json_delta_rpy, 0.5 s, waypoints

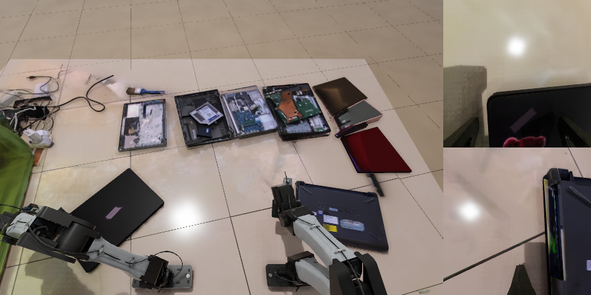R 242 -230 51, 50 -25 -83, -18 -97 18, 0. L 175 637 32, 40 7 -92, 71 -66 26, 85. Camera -99 30 948, 57 -1 -82, -1 -100 0

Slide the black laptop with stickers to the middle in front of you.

{"right": {"position": {"x": -0.2, "y": -0.2, "z": -0.2}}, "left": {"position": {"x": 13.9, "y": -13.1, "z": -0.4}, "rotation": {"roll": -1.0, "pitch": -1.5, "yaw": 0.1}, "grip": 0.93}}
